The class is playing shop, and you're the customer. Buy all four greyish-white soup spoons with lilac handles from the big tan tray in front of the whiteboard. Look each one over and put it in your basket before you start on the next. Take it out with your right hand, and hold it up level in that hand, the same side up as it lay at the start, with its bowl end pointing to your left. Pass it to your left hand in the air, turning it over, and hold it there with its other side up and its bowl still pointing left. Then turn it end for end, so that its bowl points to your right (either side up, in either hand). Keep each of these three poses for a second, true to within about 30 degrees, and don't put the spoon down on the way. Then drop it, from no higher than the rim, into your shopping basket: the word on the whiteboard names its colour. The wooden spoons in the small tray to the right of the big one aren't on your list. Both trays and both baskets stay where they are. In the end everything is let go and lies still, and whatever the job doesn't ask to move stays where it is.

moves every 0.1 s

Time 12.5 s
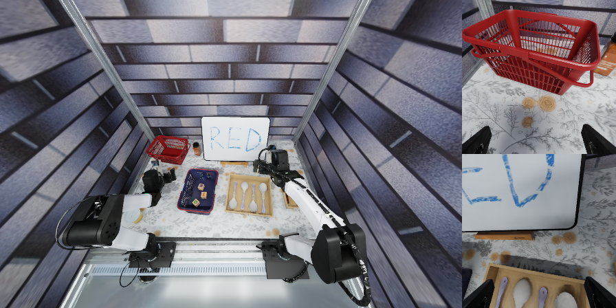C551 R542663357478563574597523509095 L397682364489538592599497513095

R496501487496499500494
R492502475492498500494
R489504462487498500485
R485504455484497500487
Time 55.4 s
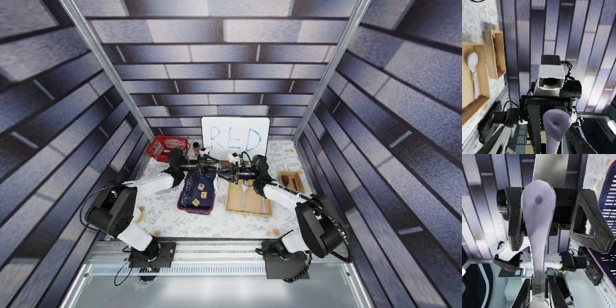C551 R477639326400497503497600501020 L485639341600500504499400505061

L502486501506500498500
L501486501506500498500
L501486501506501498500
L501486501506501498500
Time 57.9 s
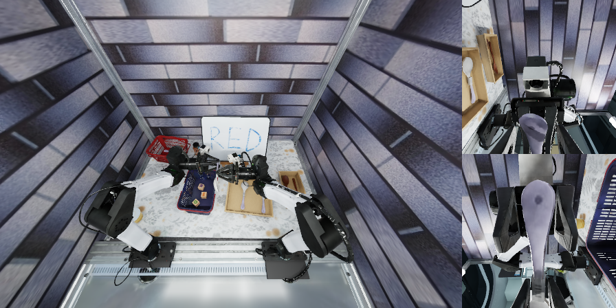C551 R477640326400497503497600501020 L486635341600498504498400499033

L499501500499499500460
L500501500499499500478
L500501500499499500480
L500501500499499500480
L499501501499499500480
R500500500500500500521
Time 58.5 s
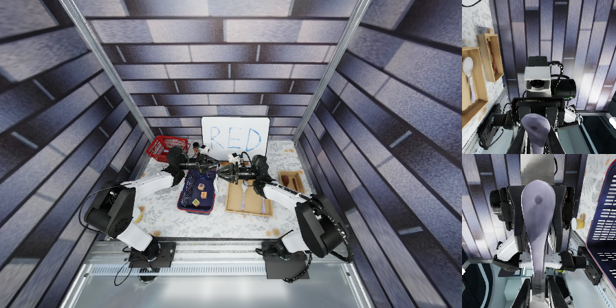C551 R477640325400497503497600501020 L486635341600498504498400499021

R500500500500500500521
R500500500500500500518
hold
hold
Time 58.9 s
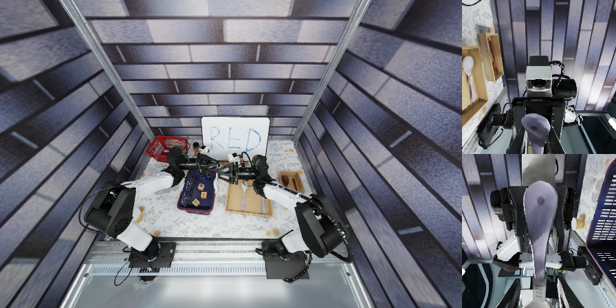C551 R477640325400497503497600501040 L486635341600498504498400501021

hold
R511499500 L497499500
R522499500 L494499500
R532501501498507498500 L484500500506501506490
R538502500496514495500 L474501502511501513490
R537502497495518492500 L466502503515502518490
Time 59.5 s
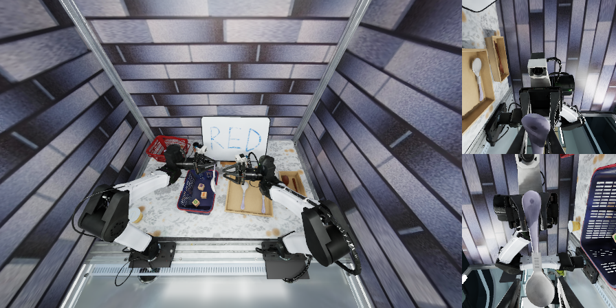C551 R486640326401500511500600498040 L481635342600504506504400494021

R536506500495521490500 L465504501516504520490
R534518504492522487500 L465516496514506522490
R534530506489523485500 L463526493511508524490
R532538506487521482500 L460528493511509525490
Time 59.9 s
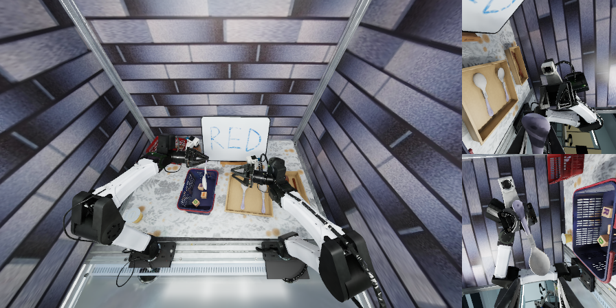C551 R495641327405510531509599493040 L471632345598520508521406474021

R531540505488520480500 L459531495511509526490
R529542503488517478500 L458533494510511527490
R528541503489515477500 L459533491509512526490
R525538503490512476500 L461530491508513524490
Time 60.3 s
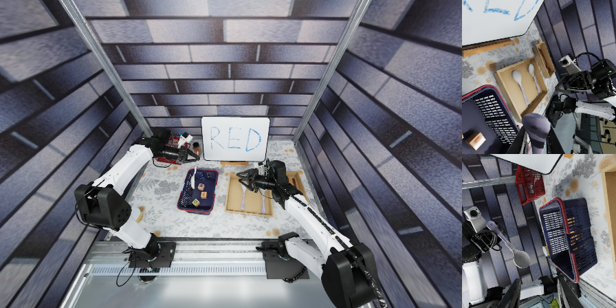C551 R503654328416534543526594476040 L459638348590542509541420457021

R524535503492510475500 L462528491508514523490
R521536502492506473500 L462525494508515522490
R518539501491503472500 L463524497508515522490
R515540499491500472500 L463524498507516521490
